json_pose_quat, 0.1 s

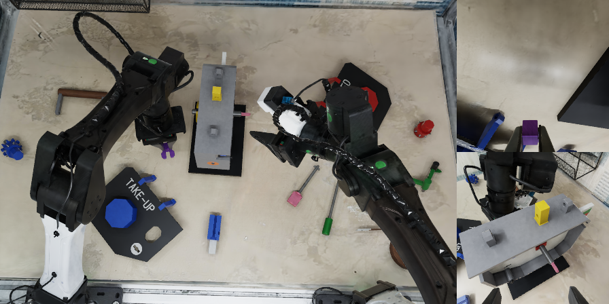R 329 -77 254, 44 73 -52, 86 -50 3, 57. L 344 131 64, -24 -5 -97, 23 -97 -1, 11. Camera 33 -11 1002, 30 0 -95, 3 -100 1
{"right": {"position": [0.329, -0.077, 0.254], "rotation": [0.234, -0.752, -0.440, -0.432], "gripper": 0.057}, "left": {"position": [0.344, 0.131, 0.064], "rotation": [0.009, 0.986, 0.115, -0.122], "gripper": 0.011}}

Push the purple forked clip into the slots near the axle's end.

{"right": {"rotation": [0.234, -0.752, -0.439, -0.433], "gripper": 0.058}, "left": {"position": [0.347, 0.134, 0.084], "rotation": [0.081, 0.989, 0.050, -0.117], "gripper": 0.000}}
